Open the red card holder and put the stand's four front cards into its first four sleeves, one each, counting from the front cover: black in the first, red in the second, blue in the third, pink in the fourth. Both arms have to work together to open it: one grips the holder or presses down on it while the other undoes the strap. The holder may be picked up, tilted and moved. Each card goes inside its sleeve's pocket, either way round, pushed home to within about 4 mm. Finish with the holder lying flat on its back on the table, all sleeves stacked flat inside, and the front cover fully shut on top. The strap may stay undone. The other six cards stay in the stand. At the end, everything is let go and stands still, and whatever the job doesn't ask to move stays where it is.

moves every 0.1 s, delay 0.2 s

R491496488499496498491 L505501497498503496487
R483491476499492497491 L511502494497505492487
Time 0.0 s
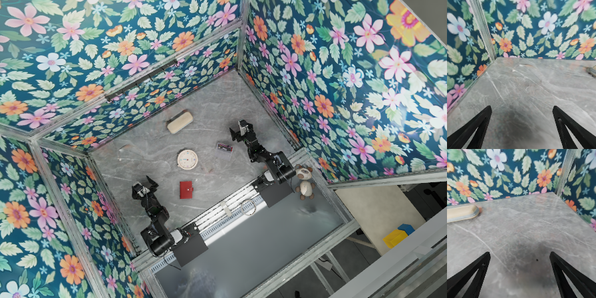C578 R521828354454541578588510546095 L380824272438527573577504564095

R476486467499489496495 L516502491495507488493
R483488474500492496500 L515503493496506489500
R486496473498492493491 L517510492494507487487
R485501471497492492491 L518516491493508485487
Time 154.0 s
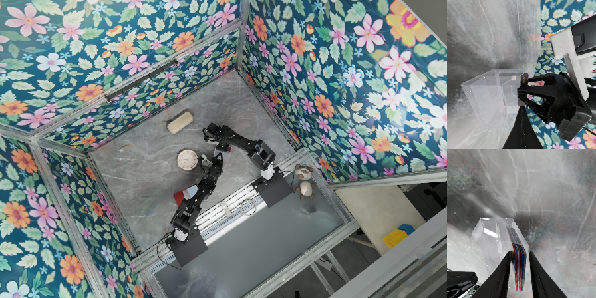C578 R502835323499600492526508596031 L496829315525543587512410541000

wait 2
R501498500
R501497501
R501494502
R501492503
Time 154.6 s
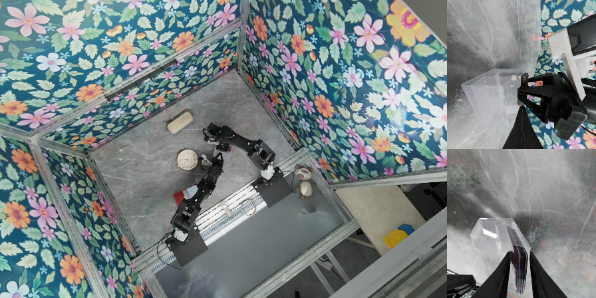C578 R502836323500600491525508596031 L496829315525543587512410541000

R501489503
R500487504
R499485505
R499484505
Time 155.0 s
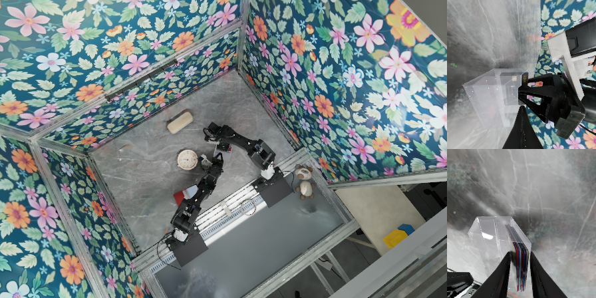C578 R503835323500600491526509596031 L496829315525543587512410541000

R499486504
R499487503
R498488503
R498488503
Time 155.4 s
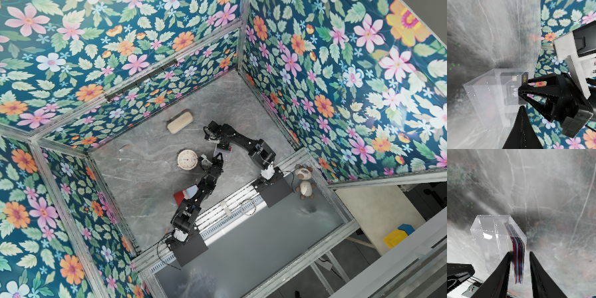C578 R504833324501600491526509596031 L496829315525543587512410541000

R498489503
R498490502
R498491502
R498491502
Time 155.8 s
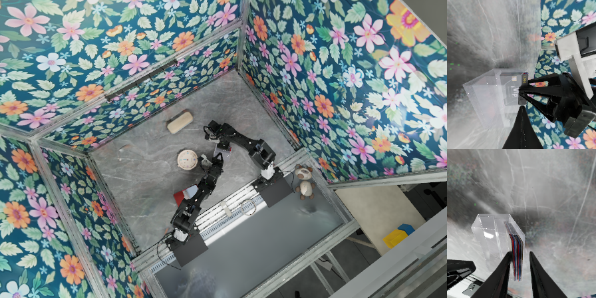C578 R504833324501600490525509596031 L496829315525543587512410541000

R498491502
R498492502
R498494501
R499495501
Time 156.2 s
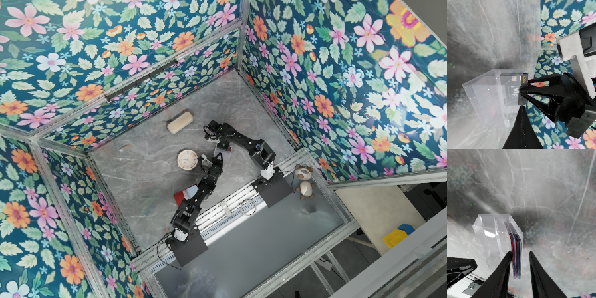C578 R503832325501600490525509596031 L496829315525543587512410541000

R499497500
R499497500
R500498500
R500498500
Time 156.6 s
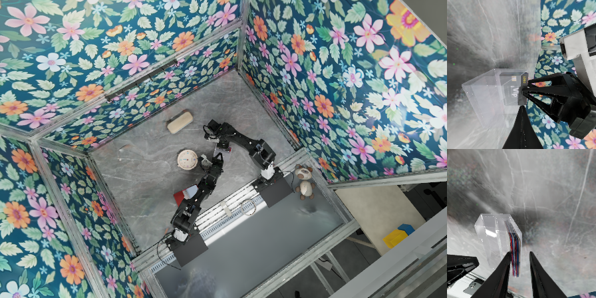C578 R503831325500600491525509596031 L496829315525543587512410541000

R500498500
hold
hold
hold
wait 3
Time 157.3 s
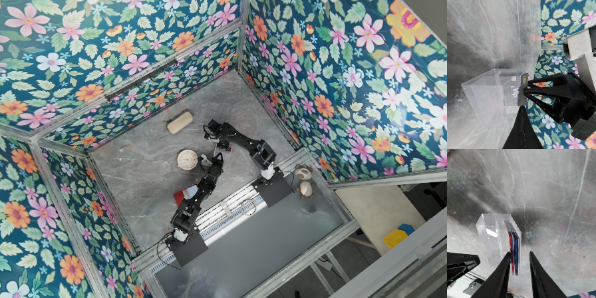C578 R503830325500600491525509596031 L496829315525543587512410541000

R500501498 L499499498504505512514
R501501495498500501500 L499498497507509523508
R502501494497500501500 L499498495511513533509
R503501492496500501500 L498498493512515539500
R503506491493500501500 L497498492513516542509
R503510490491500501500 L495499491513516544506
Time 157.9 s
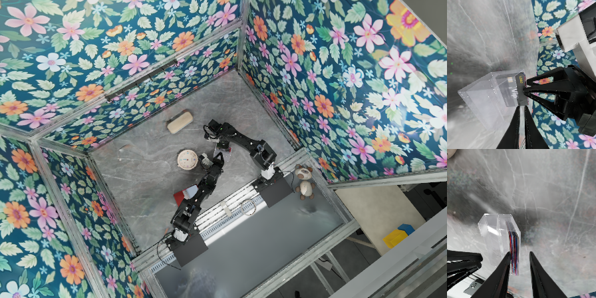C578 R503830324498600491525510596031 L497828315525542587531411534010

R502513490488500501495 L494497491514516544509
R502517489487499501495 L494494491515516544506
R502519489487499500500 L495492492516516544509
R502521490488499499500 L495489492516516543506
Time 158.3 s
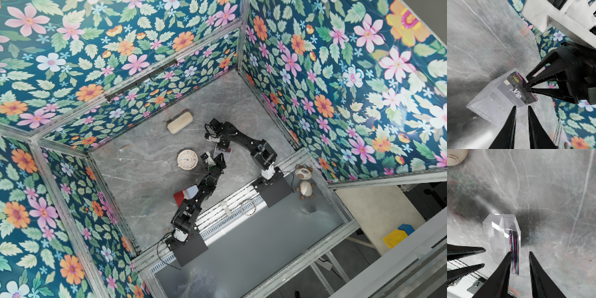C578 R503829324495599485526516595028 L497829314524542588567428516021

R502520490489499499500 L495487493517516543509
R502519491490499499500 L495487492517516543506
R503517493492499498500 L495488492517516543509
R503516494494499498500 L495489492516516543507
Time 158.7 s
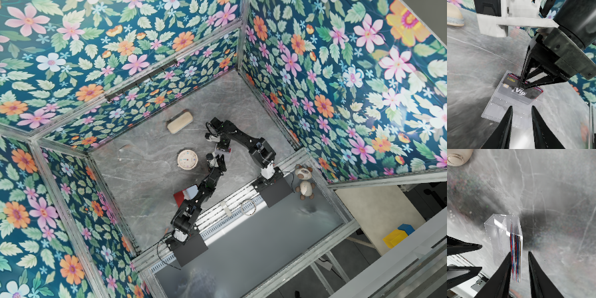C578 R503831323492597478525523594027 L497829312524540589591458495032

R504514495495499498500 L497493498512512532519
R504513496495499497500 L499497504509507520516
R504514497495499497500 L501502508506503511523
R504514498495499497500 L502507512504502506515
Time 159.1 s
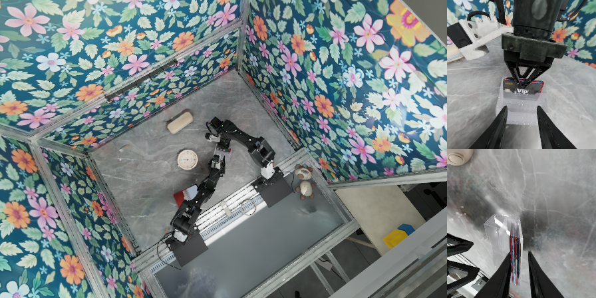C578 R503832323492597476524526594027 L497828311524538589597493477050

R504513498496500497500 L501510511502501504509
R503511497496500497500 L500509508
R502511496496500497500 L500505506
R502511496496500498500 L500504506
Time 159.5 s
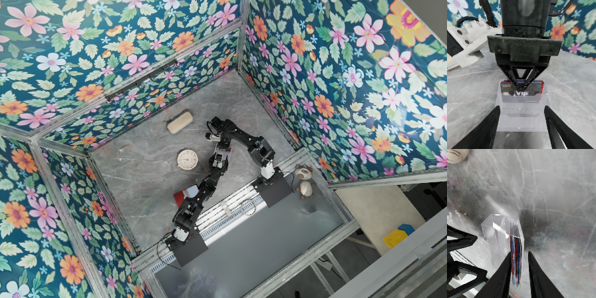C578 R503833323492596475524526593027 L499831313524537590597500474070

R502511496496500498500 L499503505
R502509497497499498500 L498503503
R502506498 L498502503
R502503498 L498501503
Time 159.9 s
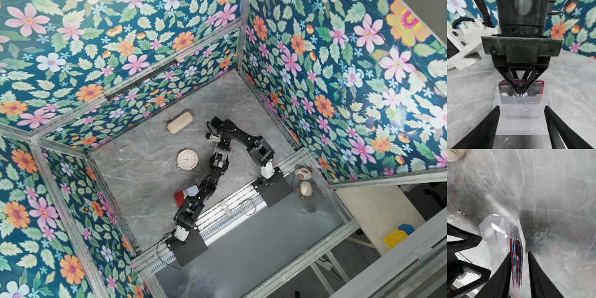C578 R503834323493596473524528593027 L499832314524537590597501474070

L498501502
L498502502
L498502501
L499502501
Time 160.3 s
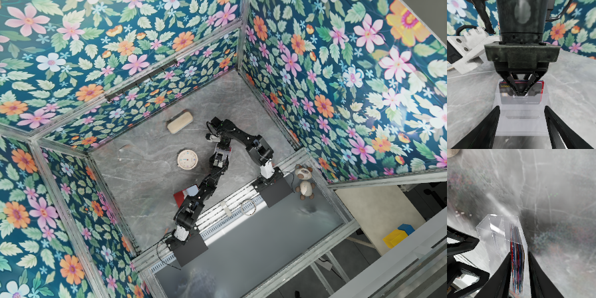C578 R503835323494596472524529593027 L499832314524536590597501474070

hold
hold
hold
hold
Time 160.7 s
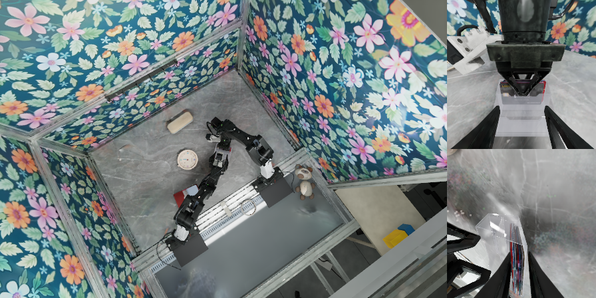C578 R504836322494596472524529593027 L499832315524536590597502474070

L500504500
L500508500
L500509500
L500508500
R500499501 L500505500
R500500502 L499506499
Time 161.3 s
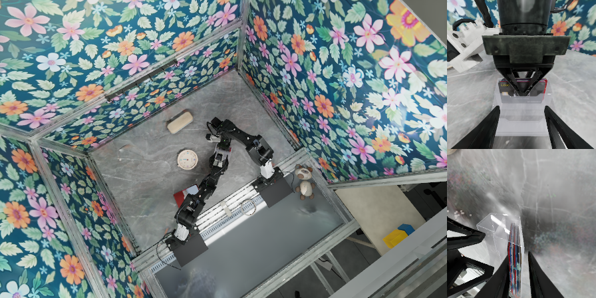C578 R504836322494596471524529593027 L499834315524536590597502474070

R500500503 L499506499
R500499504 L499506499
R500498504 L499506498
R500497504 L499506498
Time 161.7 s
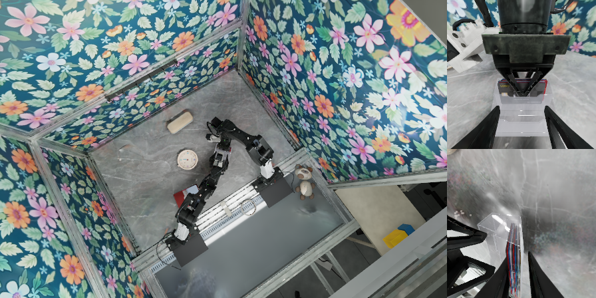C578 R504836322494596471524529593027 L499834315524534591597501474070

R500494505 L498506498
R500491506 L498506498
R499488507 L498506498
R498486508 L499506498
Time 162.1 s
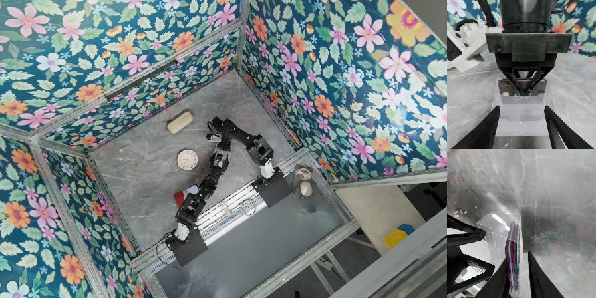C578 R505835323495595471524530592027 L499834315524534591597501474070

R497486508 L499506498
R498486507 L499505498
R498487507 L498505498
R499489506 L499505498
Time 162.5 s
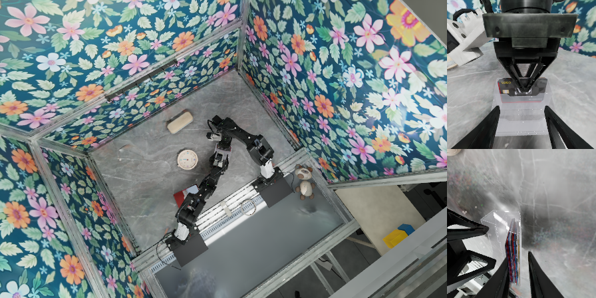C578 R505833324495595470524530592027 L499834315524534591597501474070

R498490506502500500495 L499505498
R498492505502500500495 L499505498
R497493506502500501492 L499505498
R497494506502500501492 L499505498
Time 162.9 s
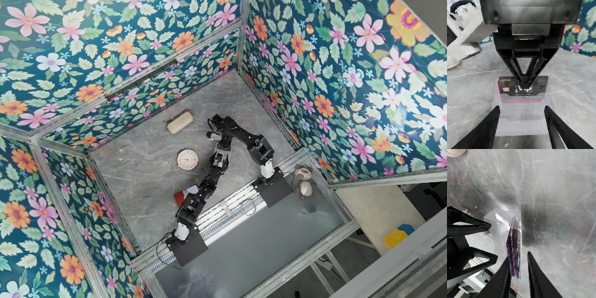C578 R505831324495595470525531592024 L499834315524534591597501474070

R496495507503500501492 L499505498
R496495508503500501493 L499505498
R496496508504500501494 L499505498
R497497508503501501494 L499505498
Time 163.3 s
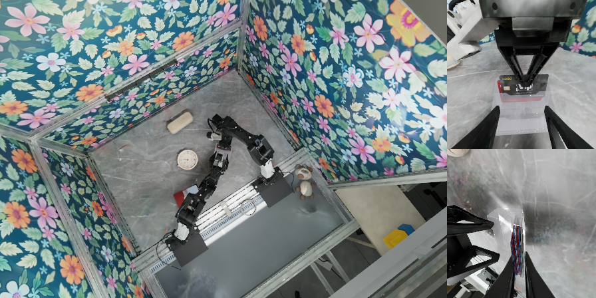C578 R505830323495595469524532592015 L499834315524534591597501474070

R498499506503501501495 L500505497
R498499504502501501506 L500505497
R497499501 L500505497
R496499498 L499505498
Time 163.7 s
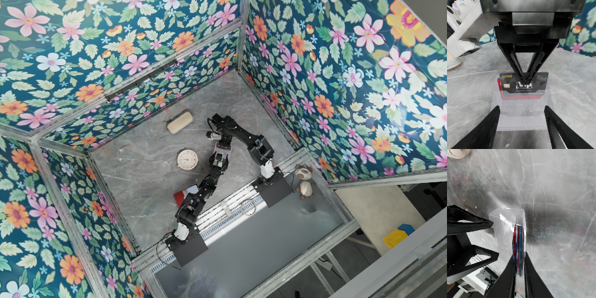C578 R505830324495595470524530592013 L499834316524534591597501474070

R496499495499501502500 L499505498
R495498493496501502500 L499505498
R495498493496501502500 L500505498
R495498493496501502500 L500505498
R495498493496501502500 L500505498
R495498493496501502500 L499505498
R495498493496501502500 L499505498
R495498493496501502500 L499505498
R495498493496501502500 L499505498
R495498493496501502500 L499504498
R496498494496501502500 L499504498
R496498494497501502500 L499503498
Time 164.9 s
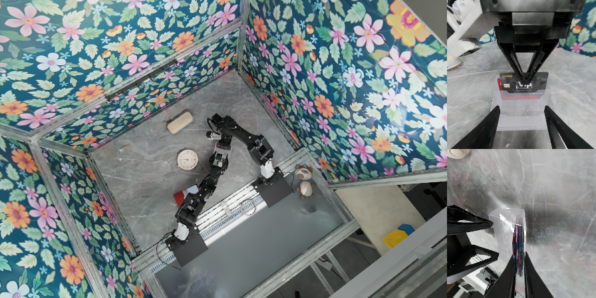C578 R505830324495595470524530592013 L499834316524534591597501474070

R497498494497501502500 L499503499
R498498495497501502500 L500503499
R498499495497500502500 L500503499
R498499495498500502500 L500503499
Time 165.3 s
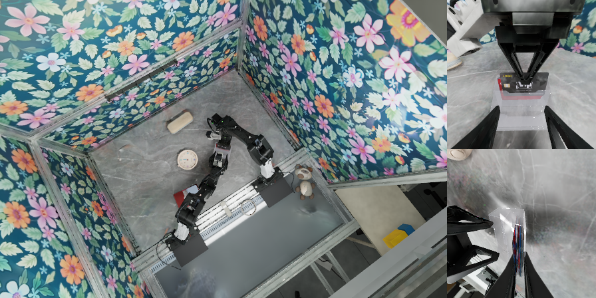C578 R505830324495595469524531592013 L498834316523534591597501475070

R498499495 L500503499
R499499496 L500503499
R499499496 L500503499
R499499496 L501503499
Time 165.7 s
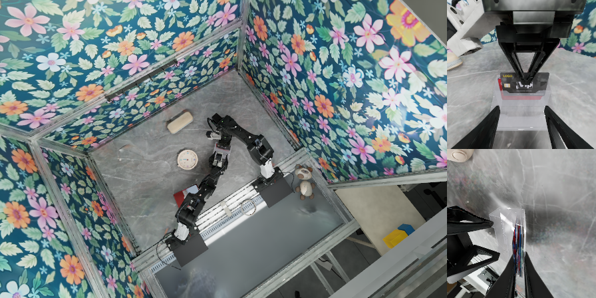C578 R504830324494595469525532592013 L498834316523534591597502475070

R500499496 L501503499
R500499496 L502503499
R500499496 L502503499
R500499497 L502503499
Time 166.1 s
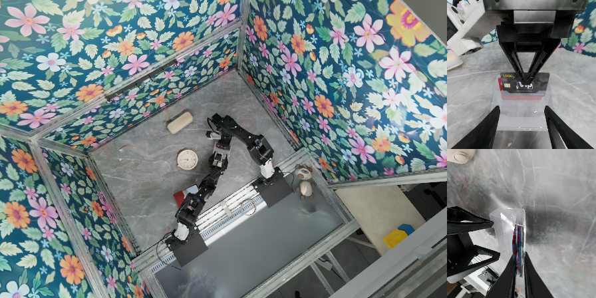C578 R504830324494595468525532591013 L498834316522534591597502476070

R501499497 L502503499
R501499497 L502503499
R501499497 L503503499
R501499498 L503503499
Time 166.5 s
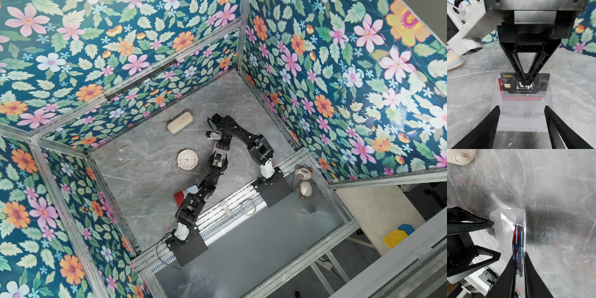C578 R504830324493594468525533591013 L498834316522534592597502476070

R501499498 L503503499
R502498498 L503503499
R502498498 L503502499
R502498499 L503502499
R501498499 L503502499
R501499499 L503502499
R501499499 L502500499
R501499499 L501498499
R502499499 L501497499
R502499499 L502495500
R502499500 L503492500
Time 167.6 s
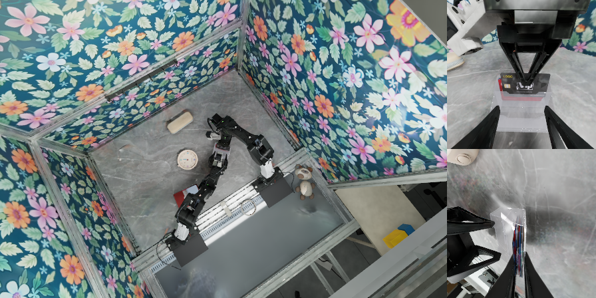C578 R504830323492594468525533591013 L497834315522534591597502476070

R503499501 L504489501
R503500501 L503486501
R503500503 L503483502
R503500504 L505480505506501497512
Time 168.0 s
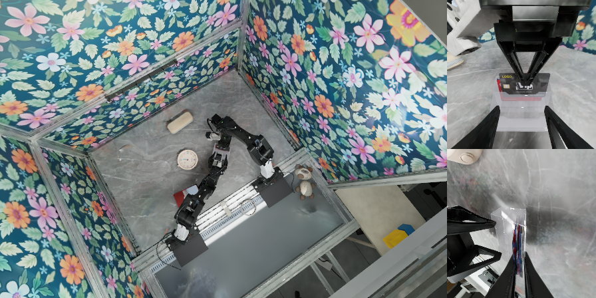C578 R503830323493594467523534591013 L497834315522537590597503475070

R503501505 L506477508510500496512
R504501505 L507474510515500495520
R505502505502502499500 L508471511518500494514
R507502504 L509471515519500493508
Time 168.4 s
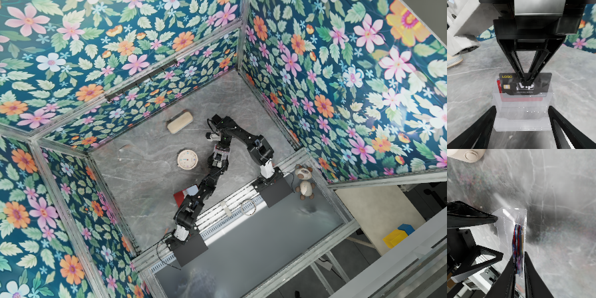C578 R504829322493593465523536591014 L498834314523538590597502475084

R508503502 L511472517518499494500
R506503502 L509472516516499494500
R505503501 L509471517515499494500
R506504501 L510471517514499494500
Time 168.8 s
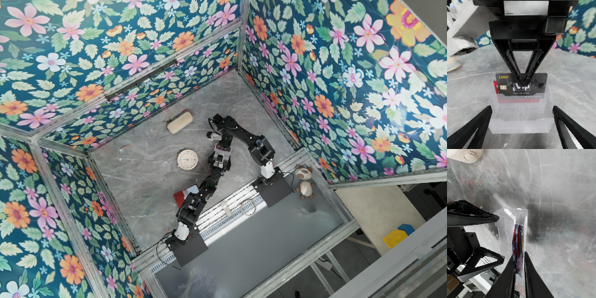C578 R505828322492594466524535590014 L500834315525531592596503473095

R507504501 L511472518515499493500
R506505501 L509472516513499493500
R506505501 L508472514512499493500
R507505500501499498500 L508473513510499494500
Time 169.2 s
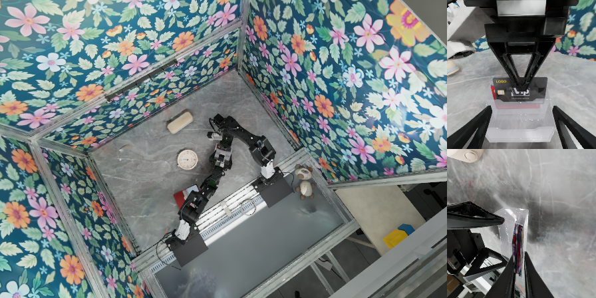C578 R506828322491594466525535590014 L502834317525526593596504473095

R507505500501499498500 L509473513510499494500
R507505500501498497500 L510474513510498494500
R505506501501498497500 L508474512510498494500
R505506501501498497500 L506474512509498494500
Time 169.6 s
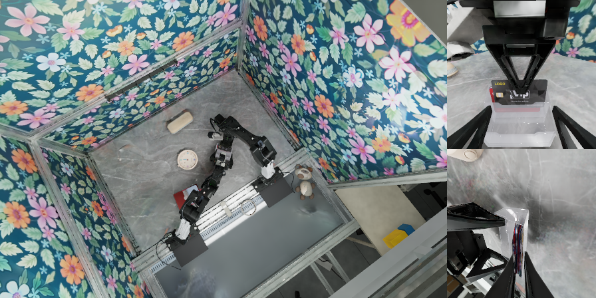C578 R506828322490594466525535590014 L503833318525525594596504473095

R505506501501498497500 L504474511509499494500
R505506501501498497500 L504474511509499494500
R505506501501498497500 L505474511509499494500
R504506501501498497500 L506474510509499494500
R504505501 L505475509509499494500
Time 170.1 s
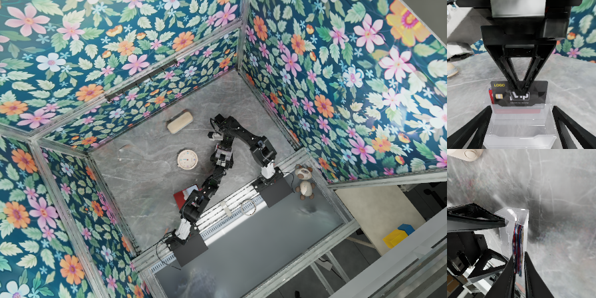C578 R506828322490594466525535590014 L504833318524524594596505474095

R503505500 L504475508509500494500
R502504499 L503475507508500494500
R502504498 L503476506508500495500
R501503498 L502476506508500495500
